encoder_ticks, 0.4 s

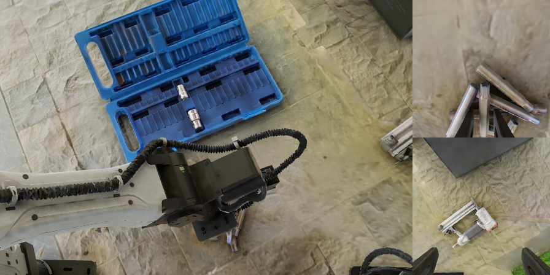R joints -41 90 111 -87 -18 -36, 277 -481 322, 49 -2 -87, -3 -100 1, 94. L joints -68 98 53 -32 0 0, 126 4 29, 9 -22 -97, -92 -38 0, 23. Camera -1 -2 716, 35 4 -94, 2 -100 -4
1583,3077,3311,1055,1847,1641,94,1276,3161,2656,1687,2045,2047,23

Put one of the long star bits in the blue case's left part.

1583,3077,3311,1055,1847,1641,94,1276,3165,2662,1673,2043,2047,21
